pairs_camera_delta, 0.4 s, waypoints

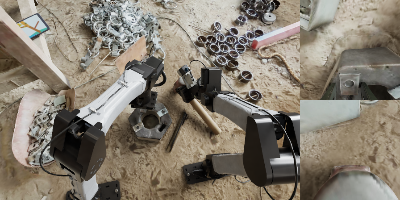R 145 -56 730, -42 -22 88, 81 -53 26, 43. L -27 29 660, -2 43 90, 99 15 -5, 37. Camera 682, 0 -41 -91

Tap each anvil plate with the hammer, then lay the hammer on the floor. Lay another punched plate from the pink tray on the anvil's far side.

R: position x=+2 y=-1 z=+0 rotation rx=+0.4 ry=+0.3 rz=+0.2 grip=-43 | L: position x=-1 y=-16 z=-33 rotation rx=+2.7 ry=+2.9 rz=+1.6 grip=-2
